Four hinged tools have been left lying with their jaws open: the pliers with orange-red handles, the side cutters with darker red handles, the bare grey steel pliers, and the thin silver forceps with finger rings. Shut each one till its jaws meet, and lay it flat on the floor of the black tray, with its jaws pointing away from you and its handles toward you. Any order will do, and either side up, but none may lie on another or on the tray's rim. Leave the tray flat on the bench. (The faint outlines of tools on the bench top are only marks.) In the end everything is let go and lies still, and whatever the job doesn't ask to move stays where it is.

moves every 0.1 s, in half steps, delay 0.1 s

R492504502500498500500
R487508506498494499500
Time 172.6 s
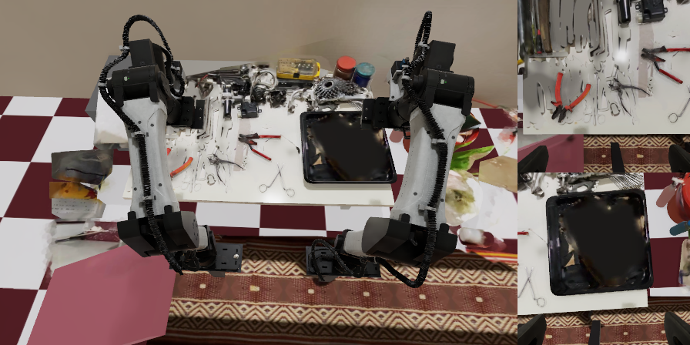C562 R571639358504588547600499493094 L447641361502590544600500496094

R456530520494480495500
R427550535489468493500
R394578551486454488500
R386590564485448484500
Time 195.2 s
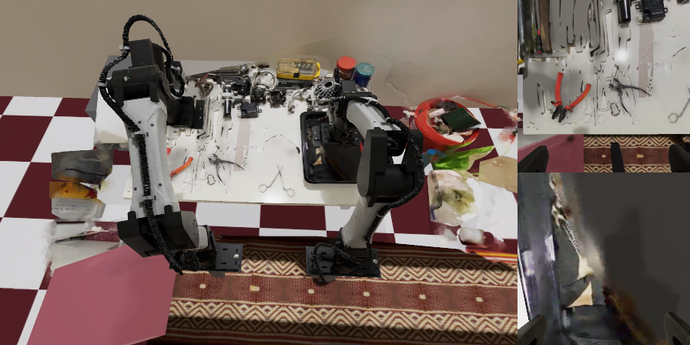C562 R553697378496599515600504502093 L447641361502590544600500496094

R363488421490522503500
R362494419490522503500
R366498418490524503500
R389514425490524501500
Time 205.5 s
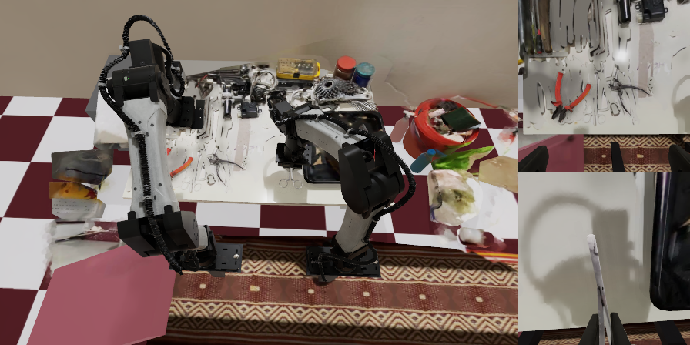C562 R520698356500600499599499487009 L447641361502590544600500496094

hold
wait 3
R514500504
R528500508
R572500522498498501491
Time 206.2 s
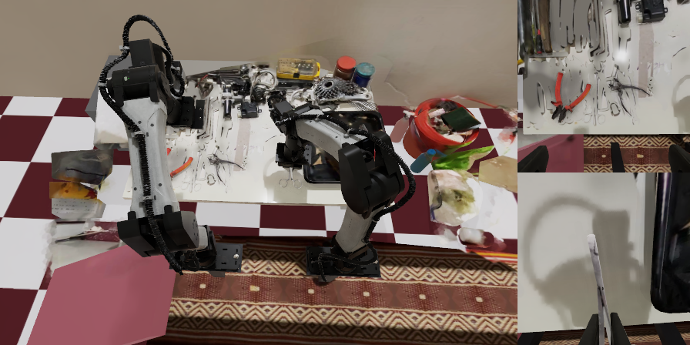C562 R521698357500600499599500487009 L447641361502590544600500496094

R609498534
R634496541500494500491
R638496541501488502491
R636496542501484502491
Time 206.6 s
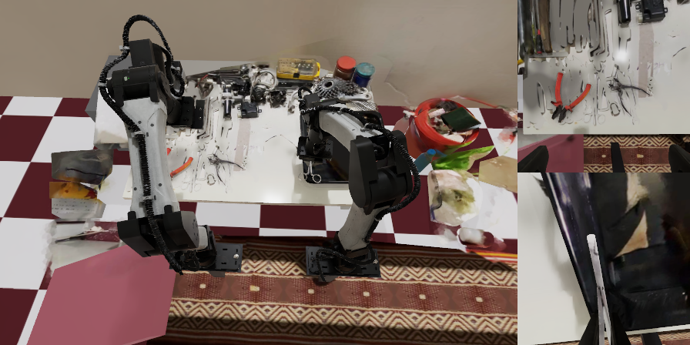C562 R536699362500600498598499482009 L447641361502590544600500496094

R636496546502482501491
R636500555502480501491
R634508555498480501491
R610528546496480501491
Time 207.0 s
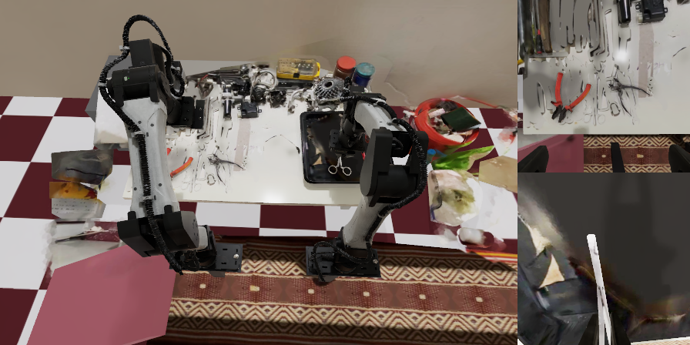C562 R564698369500600501599500483009 L447641361502590544600500496094

R584542535496482501491
R542550521496484501491
R515552521501486502491
R504544520502490501491
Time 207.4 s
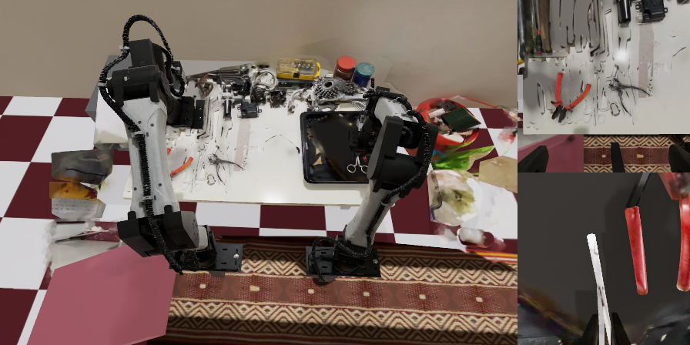C562 R577704373499600498599500487009 L447641361502590544600500496094

R502544512
R499540504
R497536503
R497526503
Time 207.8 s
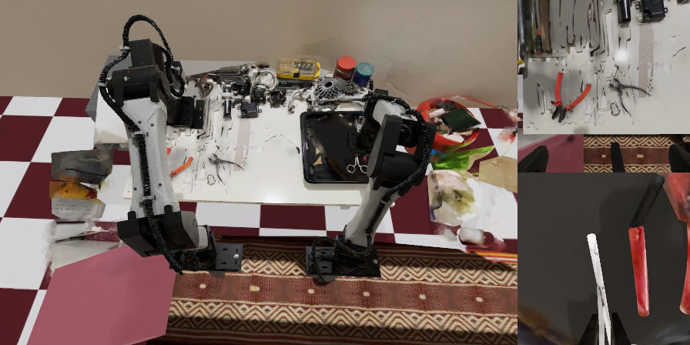C562 R578707375500600501600500490009 L447641361502590544600500496094

R496524501
R498522499
R498522499494500502491
R497522497494500502491
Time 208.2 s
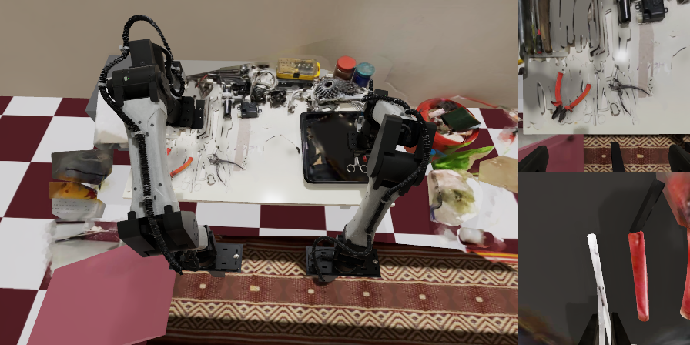C562 R578707375500600502600500491009 L447641361502590544600500496094

R497522497494500502491
R497518497494500502491
R498510499
R498504501
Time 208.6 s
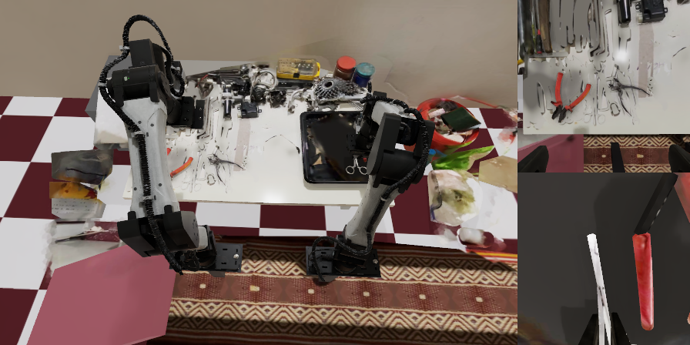C562 R578710375500600499600500491009 L447641361502590544600500496094

hold
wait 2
R498498501501500502514
R498498501501500502511
R498498501500500500508
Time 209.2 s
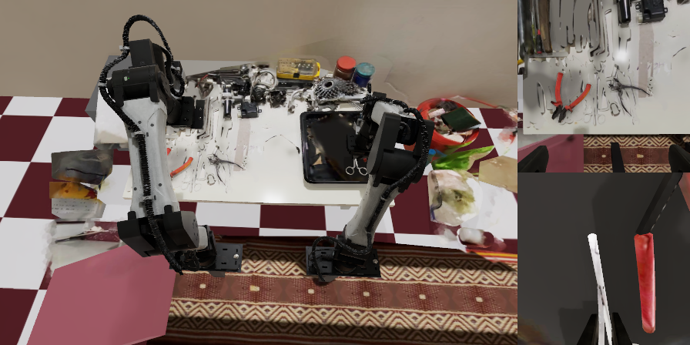C562 R578710375500600499600500491016 L447641361502590544600500496094

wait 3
R498484501 L498502501500498500500
R500472500 L498504501499494498500
R496442501 L490514503500480494500
R496416499 L484524503499466490500
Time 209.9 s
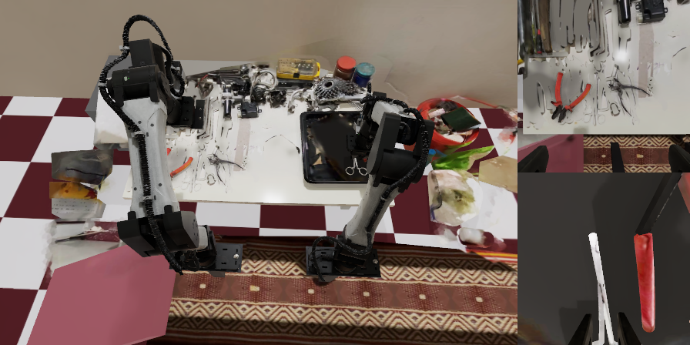C562 R578710375500600499600500491020 L447641361502590544600500497094

R458408494501490502500 L471544507499440484500
R419410483501482502500 L459550510500420481500
R373428474502472501540 L450556513504404478500
R349444473504468501540 L444554515506394477500
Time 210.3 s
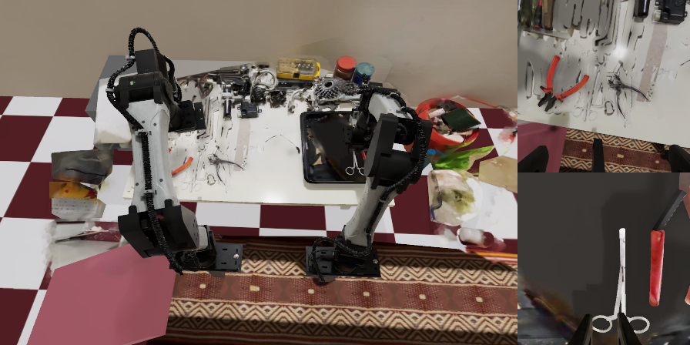C562 R573702376500600498600500495020 L445649362500592539598493516094

R342464469502468501540 L442556516508388477500
R344480462501470502535 L441556518508384477500
R349484465501472502525 L441560518507384475500
R350482467503472503508 L439566519504382474500
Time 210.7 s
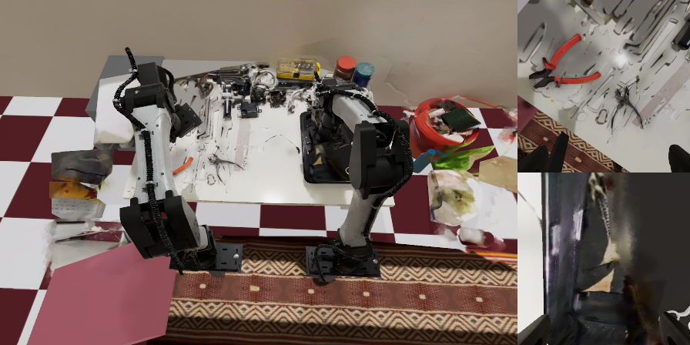C562 R543698374500600501598500522090 L438661363492594534572482567094

R349480473503472503500 L439574519501384475500
R347480480506472505500 L440578516499384475500
R346480489506472505500 L441578514499384475500
R347490486501472502500 L443578511499384475500
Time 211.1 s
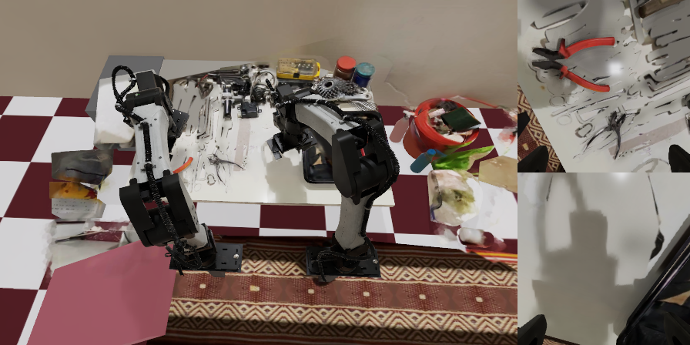C562 R516696370498600503590500543093 L431672365488596527524477594094

R349496484498472501500 L442578509499384475500
R350496481498472501500 L446580508498384473500
R354500480498470501500 L447582506496386474500
R356504479499470498500 L453582504496388474500
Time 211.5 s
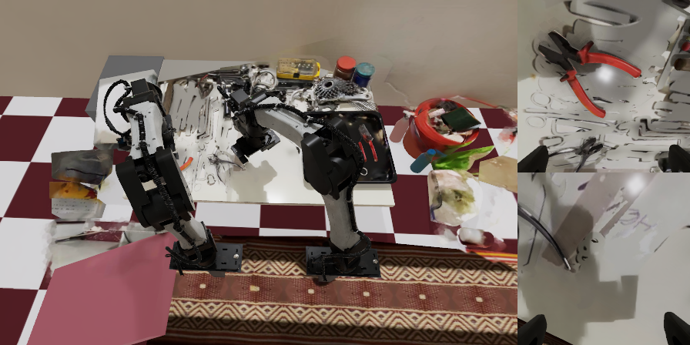C562 R488696369495600505579500561093 L423683368489598519468479592094

R381520480497474497500 L463580501497402476500
R406536481496478495500 L471576501497414478500
R457538484494488494500 L482564497499438482500
R489530493496496495500 L490554495498456486500
